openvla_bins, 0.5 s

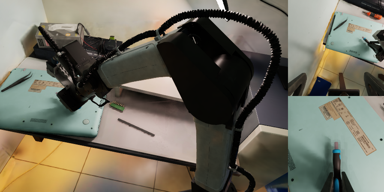R -229 10 625, -59 25 77, 54 -59 61, 14. L -376 -80 352, -21 24 95, 97 -10 24, 94. Camera 553, 10 -65 -75

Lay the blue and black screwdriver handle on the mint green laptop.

129 132 131 127 129 126 28 128 128 128 128 128 128 255
